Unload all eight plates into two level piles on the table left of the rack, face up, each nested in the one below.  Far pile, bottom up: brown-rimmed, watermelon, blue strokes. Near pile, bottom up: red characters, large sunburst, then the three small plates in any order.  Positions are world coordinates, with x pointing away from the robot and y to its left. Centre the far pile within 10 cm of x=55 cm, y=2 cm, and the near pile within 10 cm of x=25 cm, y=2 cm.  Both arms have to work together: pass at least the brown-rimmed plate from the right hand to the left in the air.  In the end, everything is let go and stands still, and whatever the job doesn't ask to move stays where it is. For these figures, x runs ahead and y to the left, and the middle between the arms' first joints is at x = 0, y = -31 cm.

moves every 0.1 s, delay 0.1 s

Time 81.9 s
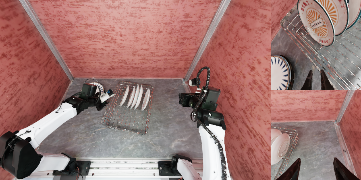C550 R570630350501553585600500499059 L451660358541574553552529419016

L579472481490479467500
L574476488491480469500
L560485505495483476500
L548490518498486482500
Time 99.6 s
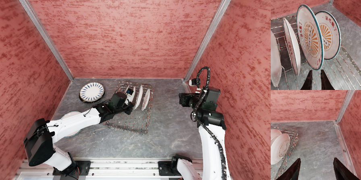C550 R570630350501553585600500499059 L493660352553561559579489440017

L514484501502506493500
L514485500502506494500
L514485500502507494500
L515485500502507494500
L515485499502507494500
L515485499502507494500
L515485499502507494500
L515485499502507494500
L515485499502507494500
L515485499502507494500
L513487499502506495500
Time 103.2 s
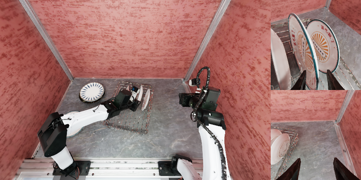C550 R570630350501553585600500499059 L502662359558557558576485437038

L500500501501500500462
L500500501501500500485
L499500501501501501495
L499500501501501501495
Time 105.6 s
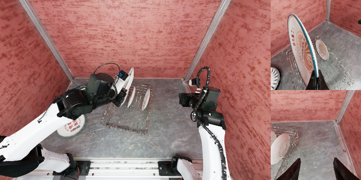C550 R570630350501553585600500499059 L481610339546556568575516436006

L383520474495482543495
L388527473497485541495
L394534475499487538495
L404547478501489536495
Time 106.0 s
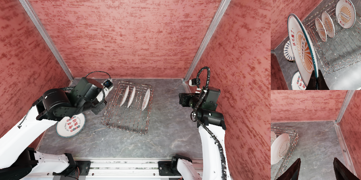C550 R570630350501553585600500499059 L455618332515574566574536443006

L413551482503491534495
L420551486505492532495
L424547491507493530495
L427544494509493529495
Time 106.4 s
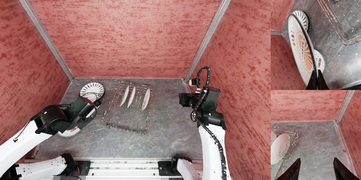C550 R570630350501553585600500499059 L426642322483580558561555442006

L428543495510494530495
L430543495509494530495
L431542496509494531495
L443539499509495527495
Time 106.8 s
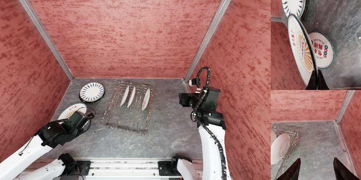C550 R570630350501553585600500499059 L406663317463574556549567444006

L454536502509496524495
L472530508510498517495
L482526512512498513495
L489517513513497510495
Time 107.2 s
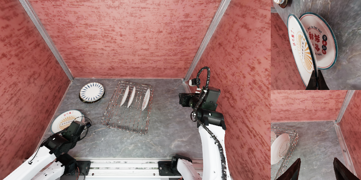C550 R570630350501553585600500499059 L395681314452568555539573443006

L490511512512496508495
L492504510511495506495
L493502507510495504495
L494502503507496502495
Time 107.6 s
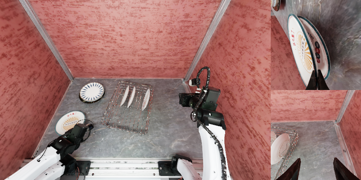C550 R570630350501553585600500499059 L395689317453566558537575445006

L496505499504496500495
L495504497503497500495
L495504496502497501495
L494503496501497501495
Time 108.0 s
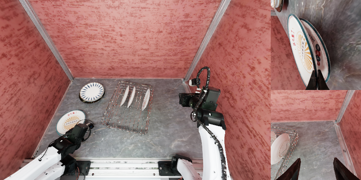C550 R570630350501553585600500499059 L396690318454565560539576447006

L494504495500497502495
L494503495501497502495
L494503495501497502495
L494503495501497502495
L494503495501497502495
L494503495501498502495
L494503495501498502495
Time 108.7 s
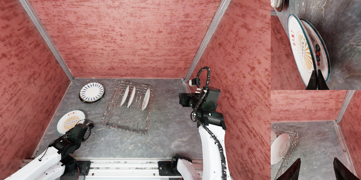C550 R570630350501553585600500499059 L396690318454565560540576448006

L494503495500498503495
L494504494499498503495
L494503495499498503495
L494502495500498503495
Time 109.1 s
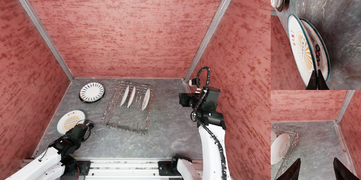C550 R570630350501553585600500499059 L396690318454565561540576449006

L494502495500498503495
L494502495500498503495
L494502495500498503495
L494502495500498503495
L494502495499498503495
L494501496499498503495
L495500497499498503495
L496500497499499503495
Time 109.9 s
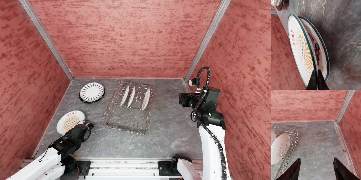C550 R570630350501553585600500499059 L396690317453564561541576450006

L496500497499499503495
L496500497499499503495
L495500497499499503495
L497502496498499501514
L499503496498500500511
L500503497498500499508
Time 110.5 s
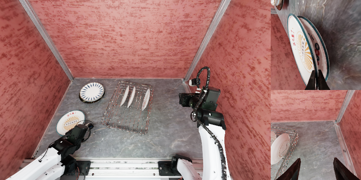C550 R570630350501553585600500499059 L395691317453564561541576450008

L501503497
L502502495
L504501494
L506498489
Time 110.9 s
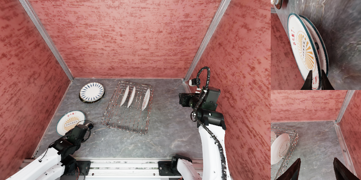C550 R570630350501553585600500499059 L395691317453565560541576450017

L508495485498500501500
L509485482
L508475481499497501500
L510462484499497496500
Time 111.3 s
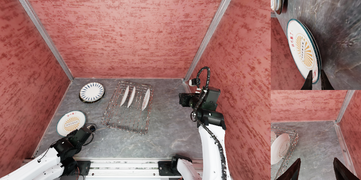C550 R570630350501553585600500499059 L399690314456565562540576448017

L511454488498498491500
L518443500498502481500
L527440508497507473500
L539446516495512468500
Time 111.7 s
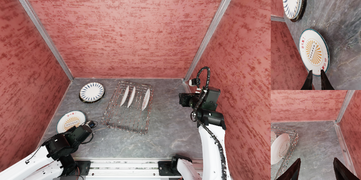C550 R570630350501553585600500499059 L407671315466567566552572454017

L551453522495517466500
L567475530494519466500
L580488537496519465500
L589498543498518464500
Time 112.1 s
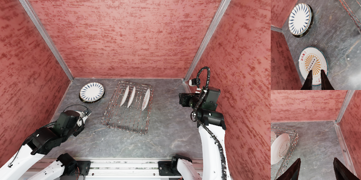C550 R570630350501553585600500499059 L418657324493573568569553450017

L592497547500515462500
L595491551503513459500
L597487553505511458500
L593481553507510460500
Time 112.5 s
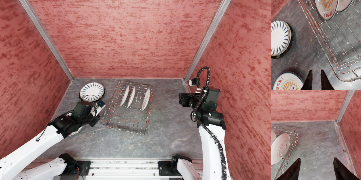C550 R570630350501553585600500499059 L440664337519576562575529441017

L589480551507510463500
L574481546508509470500
L561482541509508477500
L546480530509507483500
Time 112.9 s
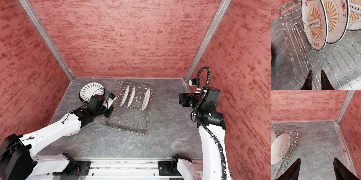C550 R570630350501553585600500499059 L460668352540567562579510439017

L535478523509506487500
L526478513508506490500
L521480508506506492500
L518483504504506494500
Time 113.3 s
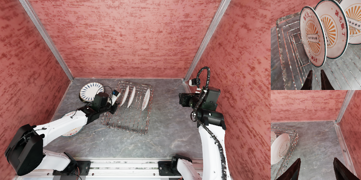C550 R570630350501553585600500499059 L467667359545560566579507439017

L516486502503506495500
L515488501502506495500
L515489500502506495500
L514489500502506496500
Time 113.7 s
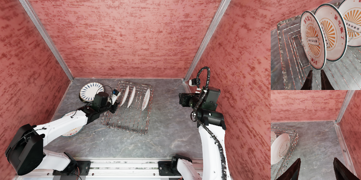C550 R570630350501553585600500499059 L467666360546559567579507440017

L514489500502506496500
L514489500502506496500
L514489500502506496500
L514489500502506496500
L514489500502506496500
L514489500502506496500
L513490500502506496500
L509494500501504497500
L505497500501503499500
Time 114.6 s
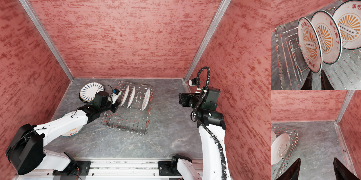C550 R570630350501553585600500499059 L470664360550557566578505437017

L503499500
L502499500
L502499500
L502499500
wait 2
L504502503500501500522
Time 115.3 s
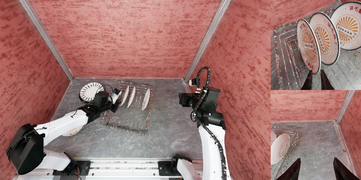C550 R570630350501553585600500499059 L471663360551556565577505436017

L507505506500501500522
L511509511500501500512
L514513514
L514511513
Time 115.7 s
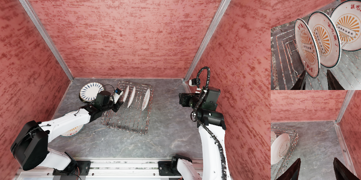C550 R570630350501553585600500499059 L473666362551557564576505435038

L512508512
L507501508
L503497505
L500496503
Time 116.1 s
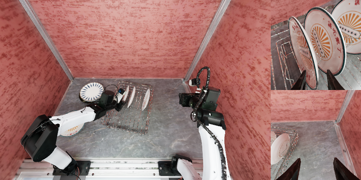C550 R570630350501553585600500499059 L477669365552557564575505434038

L499497502
L499498501
L499498501
L499499501
L499499501
L499499501
hold
hold
L499499501
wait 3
L498499500500500499462
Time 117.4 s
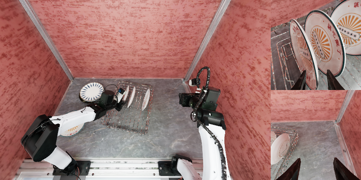C550 R570630350501553585600500499059 L477669365552556564575505434038

L497498501500500499462
L497499501499500499484
L497499500500500499495
L498499500500500500495
